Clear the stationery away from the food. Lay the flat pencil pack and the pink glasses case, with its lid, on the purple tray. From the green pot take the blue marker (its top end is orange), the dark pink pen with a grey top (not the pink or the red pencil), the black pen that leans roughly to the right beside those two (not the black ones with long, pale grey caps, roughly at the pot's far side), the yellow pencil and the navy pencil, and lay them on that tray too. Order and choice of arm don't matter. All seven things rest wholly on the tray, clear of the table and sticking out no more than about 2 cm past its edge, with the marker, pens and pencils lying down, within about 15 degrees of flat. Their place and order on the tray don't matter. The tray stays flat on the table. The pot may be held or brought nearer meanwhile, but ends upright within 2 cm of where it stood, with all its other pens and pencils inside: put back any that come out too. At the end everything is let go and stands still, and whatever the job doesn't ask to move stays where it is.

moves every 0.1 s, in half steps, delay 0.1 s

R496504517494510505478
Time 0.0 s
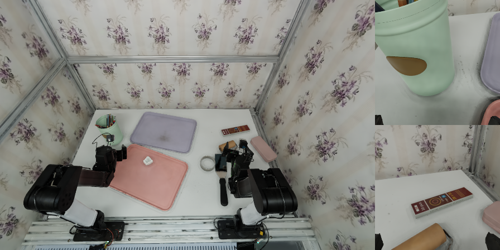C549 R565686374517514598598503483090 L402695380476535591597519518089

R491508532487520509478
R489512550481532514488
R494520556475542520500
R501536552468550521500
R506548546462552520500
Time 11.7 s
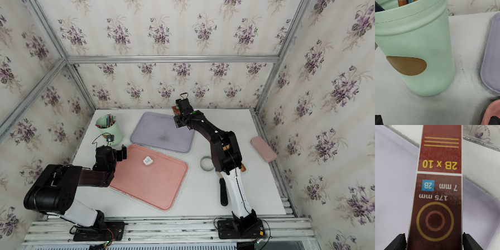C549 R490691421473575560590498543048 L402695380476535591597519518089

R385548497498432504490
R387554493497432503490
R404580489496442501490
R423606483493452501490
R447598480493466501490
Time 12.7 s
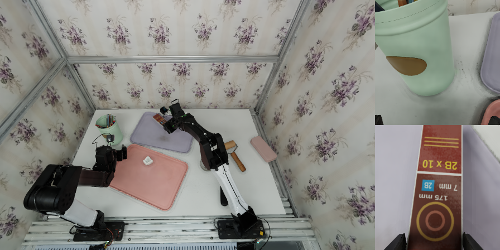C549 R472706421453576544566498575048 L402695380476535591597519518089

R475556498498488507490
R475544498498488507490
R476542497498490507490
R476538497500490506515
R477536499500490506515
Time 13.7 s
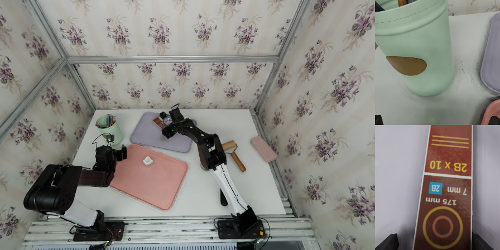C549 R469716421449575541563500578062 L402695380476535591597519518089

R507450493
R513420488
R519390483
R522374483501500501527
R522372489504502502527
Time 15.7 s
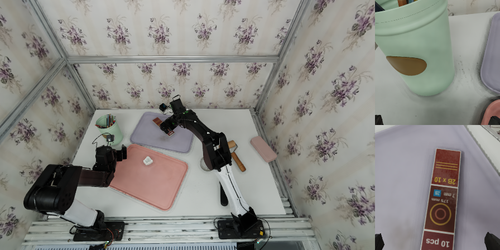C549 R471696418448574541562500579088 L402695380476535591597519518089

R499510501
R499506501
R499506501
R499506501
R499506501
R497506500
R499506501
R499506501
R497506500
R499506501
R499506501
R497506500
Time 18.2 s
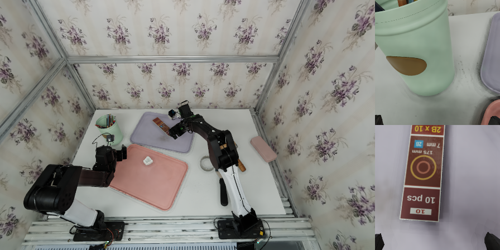C549 R486704413454581538567503574088 L402695380476535591597519518089

R583448485510508502500
R586460482506508500500
R588462481506508500500
R588460481506508500500
R585458478506508500500
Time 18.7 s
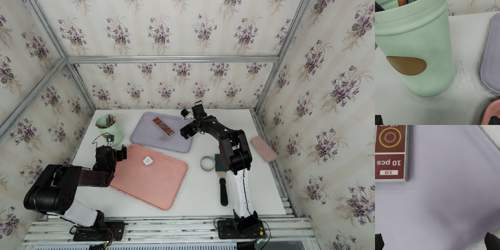C549 R502702410458581541573502569088 L402695380476535591597519518089

R583456479506506500500
R582460475506506500500
R584464474504506499500
R584466471503506500500
R582466472503506500500
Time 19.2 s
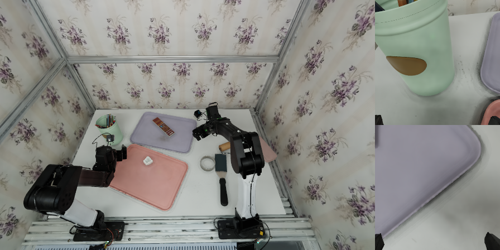C549 R522700407465582544579501562088 L402695380476535591597519518089

R583470469503504500500
R583472467501504499500
R580474464500504500500
R582476462499504499500
R580476461497504500500
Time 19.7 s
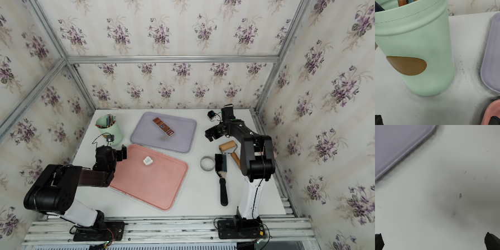C549 R541699404470583547583499555088 L402695380476535591597519518089

R579478459497504500500
R578480458497504500500
R578482455497504500500
R576482456497504500500
R576482456497504500500
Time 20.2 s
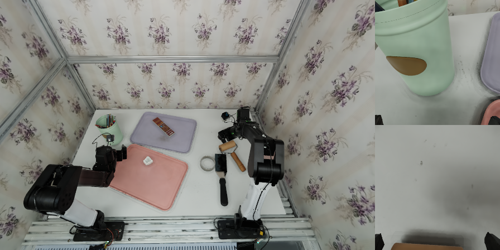C549 R559698400476584548587498549088 L402695380476535591597519518089

R573482456496504498500
R573482456494504500500
R571482456496502501500
R573480459496504501500
R573476462497504500500
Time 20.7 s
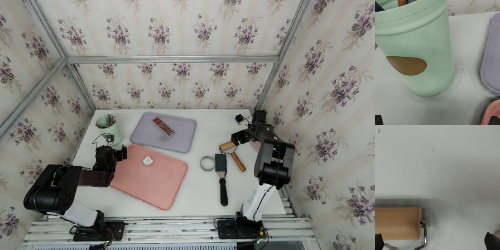C549 R578699394481587546591497542088 L402695380476535591597519518089

R573472467500504500500
R573472470500502500500
R573476470500502500500
R544482477
R534490478497498503500
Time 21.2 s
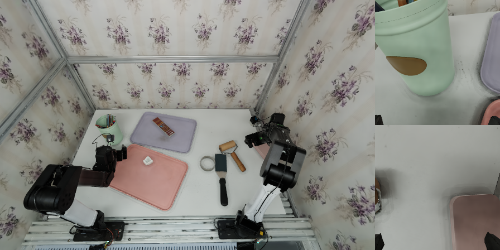C549 R596696390487587547594495535088 L402695380476535591597519518089

R530496476496498504500
R531498478494500505500
R531498478496502504500
R525498480496500504500
R509498484497498505500
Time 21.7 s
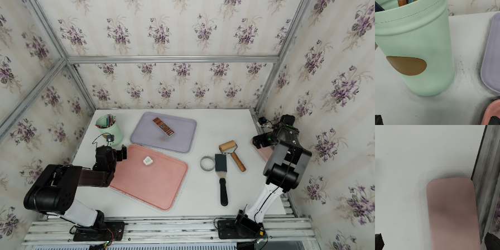C549 R604696388490588547594494532088 L402695380476535591597519518089

R506496486497498505500
R505496488497498505500
R506496486497498505500
R508496488497498505500
R506498486497500505500
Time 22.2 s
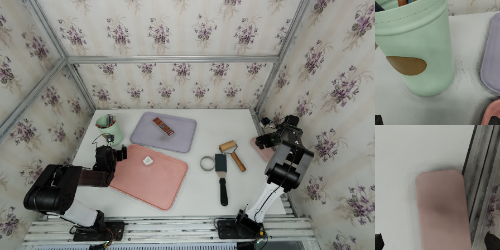C549 R609696386491588546595493531088 L402695380476535591597519518089

R505498488497500505500
R499498487497498505500
R495496488497498505500
R492496491498498507500
R489496491498498507500
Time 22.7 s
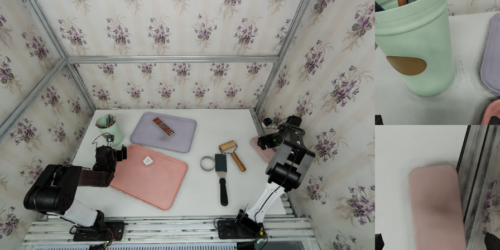C549 R611696386492588546595493530088 L402695380476535591597519518089

R491496492498498507500
R491496492498498507500
R492496494
R493498495
R495500497
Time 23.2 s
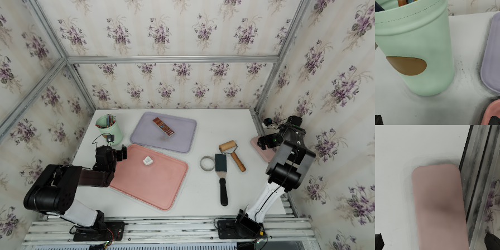C549 R610695385490589545595496531088 L402695380476535591597519518089

hold
hold
hold
hold
R508518503500496500500
R514534506500494500500
